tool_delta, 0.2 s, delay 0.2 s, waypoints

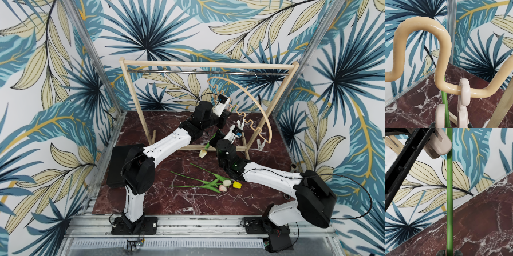R 145 635 478, -1 17 98, 79 60 -10, 8. L 181 556 537, 79 20 58, 61 -7 -79, 20. Camera 879, 2 78 62, 100 -2 0

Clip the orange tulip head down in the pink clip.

R500501499499498498496 L499497500500501499480
